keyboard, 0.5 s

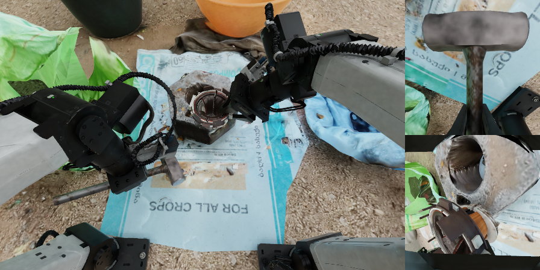R 44 382 274, -61 77 17, 75 63 -18, 20. L -166 433 133, 2 100 1, 46 0 -89, 17. Camera 556, -3 88 48, 100 3 0

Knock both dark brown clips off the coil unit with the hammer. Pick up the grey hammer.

R> a2 f1 w1 x20 L> r1 w1 x17
